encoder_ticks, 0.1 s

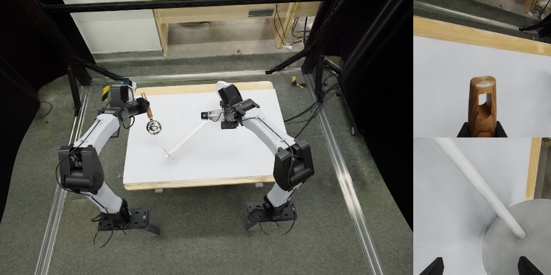R joints 26 95 80 -44 4 -68, 384 -138 175, 49 15 -86, 87 0 50, 71. L joints -7 98 73 -18 13 -18, 470 216 172, 67 -30 -68, -5 -93 37, 23. Camera -151 -49 997, 47 0 -88, -5 -100 -2
2339,3132,2955,1548,2099,1276,71,1973,3167,2876,1838,2197,1841,23

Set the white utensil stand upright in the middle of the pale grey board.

2352,3169,2973,1578,2088,1168,70,2004,3077,2829,1944,2248,1912,0
